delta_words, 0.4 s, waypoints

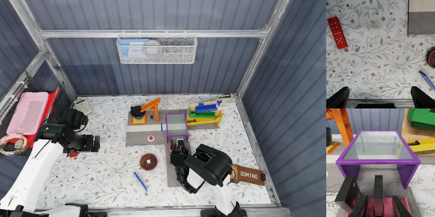R 77 874 446, -2 26 97, 100 -1 2, 33. L -335 707 361, -1 96 29, 100 1 2, 88. Camera 925, -1 78 63, 100 1 0

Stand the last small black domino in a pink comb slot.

R right 2 up 10 near 41 tipnear 5 ccw 1 tipleft 1 open 1 L right 0 open 1
